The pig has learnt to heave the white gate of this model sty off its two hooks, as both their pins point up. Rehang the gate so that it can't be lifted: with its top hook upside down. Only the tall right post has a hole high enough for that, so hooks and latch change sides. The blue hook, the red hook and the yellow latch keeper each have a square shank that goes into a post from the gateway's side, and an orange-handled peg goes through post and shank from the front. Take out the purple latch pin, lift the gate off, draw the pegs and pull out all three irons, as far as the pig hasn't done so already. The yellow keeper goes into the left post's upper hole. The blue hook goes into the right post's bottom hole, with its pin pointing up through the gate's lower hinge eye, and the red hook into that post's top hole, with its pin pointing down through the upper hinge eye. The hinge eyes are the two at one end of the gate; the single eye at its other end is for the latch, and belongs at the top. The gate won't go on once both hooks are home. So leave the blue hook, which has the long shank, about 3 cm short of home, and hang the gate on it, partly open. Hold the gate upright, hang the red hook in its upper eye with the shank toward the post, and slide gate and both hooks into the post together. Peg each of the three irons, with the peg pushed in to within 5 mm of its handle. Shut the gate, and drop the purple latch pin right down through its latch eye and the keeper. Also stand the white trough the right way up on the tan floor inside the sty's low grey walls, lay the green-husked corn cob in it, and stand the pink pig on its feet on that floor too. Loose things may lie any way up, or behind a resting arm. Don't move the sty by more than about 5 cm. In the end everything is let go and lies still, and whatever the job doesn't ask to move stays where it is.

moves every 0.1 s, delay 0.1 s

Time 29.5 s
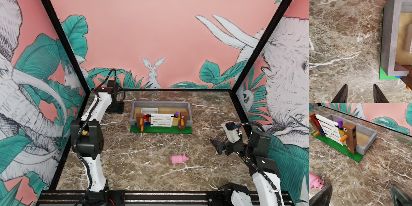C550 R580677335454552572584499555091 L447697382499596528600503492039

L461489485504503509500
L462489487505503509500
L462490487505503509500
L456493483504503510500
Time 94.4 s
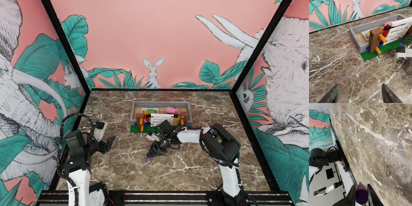C550 R494713321423546456541589521019 L447678339536546581590507456064

R504509489496499498490
R505508489497499498490
R505508489497499498490
R505509489496499498490
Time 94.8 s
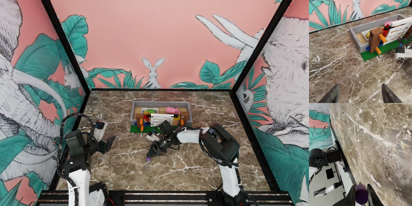C550 R494714321423546456541589521019 L447678339536546581590507456064

R505508490497499498490
R505508490497499498490
R505508489497499498490
R505508489496499498490
R505508490496499498490
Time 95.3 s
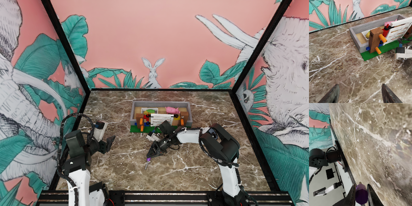C550 R494714321423546456541589521019 L447678339536546581590507456064

R505507490497499498490
R505507490497499498490
R505507490497499498490
R505507490497499498490
R505507490497499498490
R504506491497499498490
R502503494
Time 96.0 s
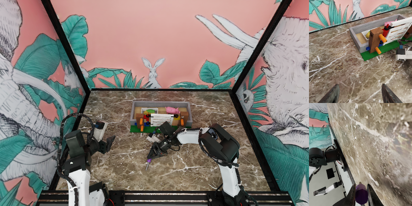C550 R495715319424546455542589519019 L447678339536546581590507456064

R501501497
R501501498
R501501498
R501501498
R501501498
R501501498
R501501498
R501501499
R501501499
hold
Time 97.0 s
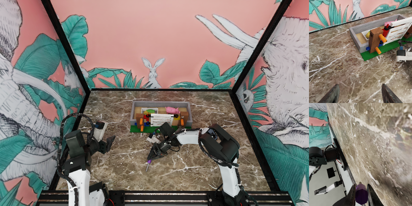C550 R495715318424546454542589519019 L447678339536546581590507456064

hold
hold
R501501500500500500524 L504500501501500502463
R501501500500500500524 L507502503502500504463
R500501500500500500521 L514503507505500510481
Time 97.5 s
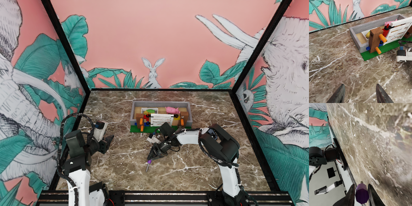C550 R495715318424546454542589519040 L449678339536547581589507455029

L518506511507499515500
R503498502 L521506515511497519500
R505496504 L518503519514494521500
R512489508 L515501522516492522500
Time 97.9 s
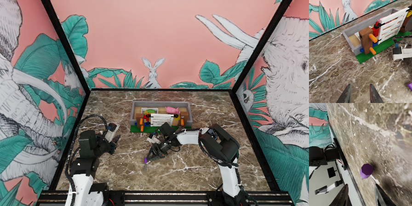C550 R495715318425546453543589518042 L460682340537547580582525448029

R517482513 L512497524518490522500
R523474517505501500500 L512496526519490522500
R527466521510502501500 L513495526519490522500
R531461520517503501500 L514493525520491522500
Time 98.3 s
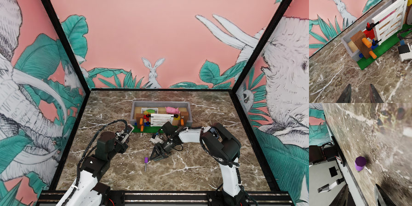C550 R502714319426547452546588514042 L469685344528544585573548451029

R536463518522504500500 L515490524521492522500
R530478512519504498500 L506488518518492515500
R534486511520505494500 L506487517518492514500
R537490512522507492500 L511486516519494514500
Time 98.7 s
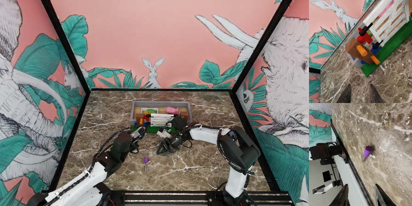C550 R510704322423552463545586526042 L475687349519538590561567459029

R533491512520506493500 L511490513515495512500
R536486516523507494500 L513492513515496514500
R538486518525508493500 L514488514517496514500
R534491514521507493500 L513490511514496512500
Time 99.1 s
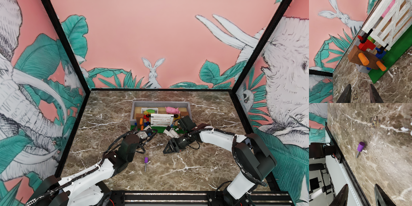C550 R520701323424560476550578536042 L481688353514531594549580466029

R536487516523507493500 L516489511515497513500
R539487517525508492500 L518485513517497513500
R535491515521507492500 L515485512515497510500
R538488515522508492500 L518483513515497511500
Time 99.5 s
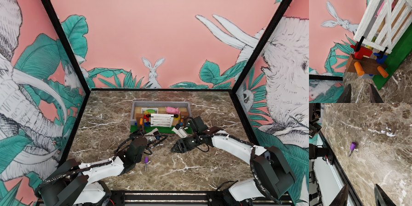C550 R530697324425566493556569546042 L487693355512527596532590471029

R540487516524508492500 L521477514518497511500
R537491514520508492500 L520478513516497508500
R539487514522508492500 L520482512515498510500
R541486516523508491500 L521481512516498511500
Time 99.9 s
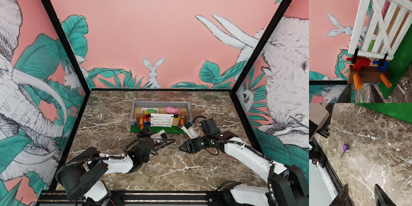C550 R538694326427568509561558554042 L493692359510518598518596480029

R537490513519507492500 L519482511514498509500
R539487514521508491500 L521484510514498510500
R541487514522508491500 L520483512515498511500
R537490512519508491500 L518484510513498508500
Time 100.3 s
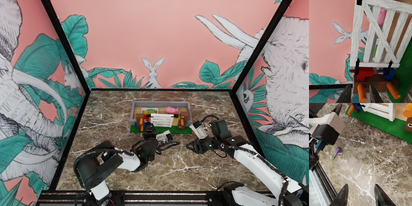C550 R549690328431568525567546558042 L500692362510509599503599490029

R539486513521508491500 L515487512512498507500
R541485513522508490500 L513486514511498506500
R537488511519507491500 L511487513510498504500
R538486511521508491500 L506489511507498502500
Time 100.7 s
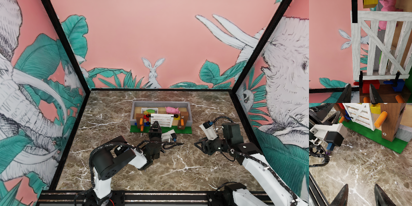C550 R559687330437565543574532559042 L505692366510502599492600498029

R537486511520507491500 L502488510505498500500
R535487510519507492500 L500490510504498498500
R530485510518505492500 L499492508503498497500
R524486507516503493500 L500496505503499498500
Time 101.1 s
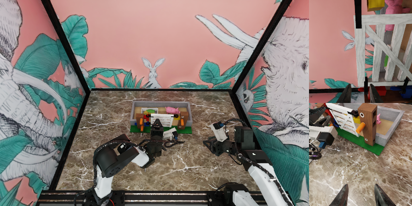C550 R569685332444561556579519558042 L505690369509500600490600501029

R522486507515503494500 L501496503502499498500
R519487507514503495500 L501496503502499497500
R516487506512502495500 L501495503502499497500
R513488507511502496500 L501495502502499497500
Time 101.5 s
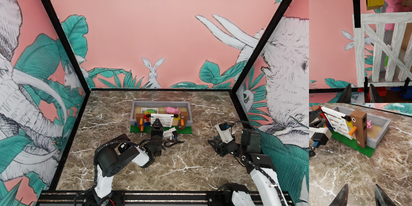C550 R574683333448558562581512557042 L505690369509500600490599501029

R512488507511502496500 L500496502502499497500
R512488507511502496500 L500496502502499497500
R514487507511503495500 L500496502502499497500
R513487507511503495500 L500496502502499497500
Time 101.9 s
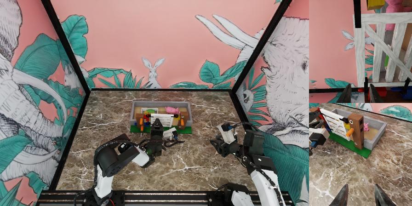C550 R577682333449556565582509557042 L505690369509500600490599501029

R510489506509502496500 L500496502502499497500
R508490506508502496500 L500496502502499497500
R507491506507502497500 L500496502
R507491506506502497500 L499498501
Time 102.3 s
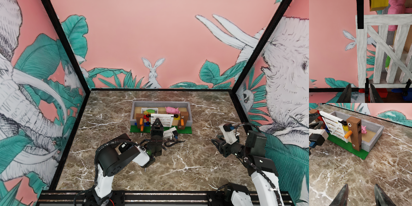C550 R577681333450554568582506557042 L506689369509498600492600503029

R507492505506502497500 L499499501
R507492505506502497500
R507492505506502497500
R507492506506503497500
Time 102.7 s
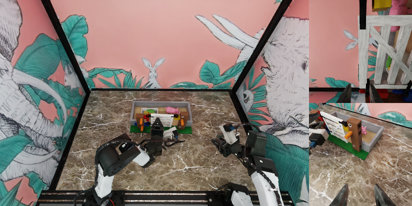C550 R577681333449553568582505557042 L506689369509498600492600503029

R507492506505503497500
R507492505505503497500
R507492505505503497500
R507492505505503497500
R507492505505503497500
R507492505505503497500
R506493506505503497500
R505494505504502497500
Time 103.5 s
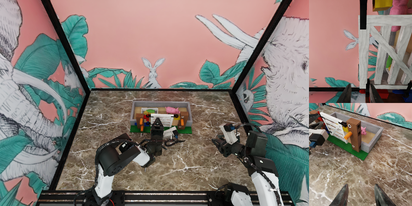C550 R578680334450552569582504557042 L506689369508497600492600503029

R505496504503502498500
R504498503502502498500
R504499503501502498500
R503499502
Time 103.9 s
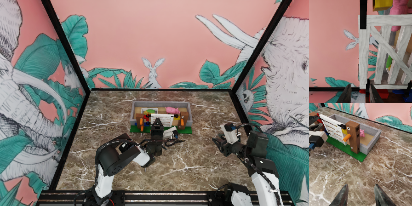C550 R578679334450551570582502557042 L506689369508497600492600503029

R503499502
R503499502
R503499502
R504499502
R504499502
R503499502 L500501502499501501500
R503499502 L500503505
R503499502 L500503505499501502500
R503499502 L502504505498501503500
R503499502 L503505505498503503500
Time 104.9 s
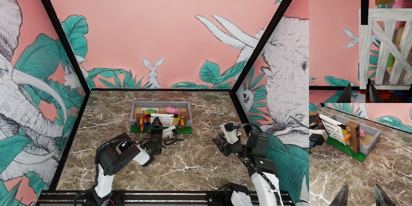C550 R578679334450551570582502557042 L504688371506497600493600503029

R503499502 L504505506498503503500
R503499502 L503506507498503503500
R502499502 L505505507498504503500
R501498501 L505504507498504502500
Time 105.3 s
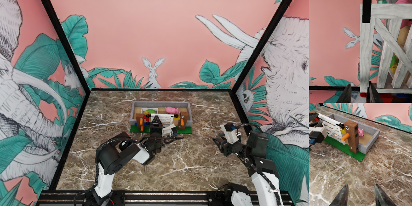C550 R579680334452552571583501555042 L504688373507497600493600504029

R501498501 L505504505498504502500
R501498501 L505505502498503502500
R501498501 L506506500498503503500
R500498501 L505507500498503503500
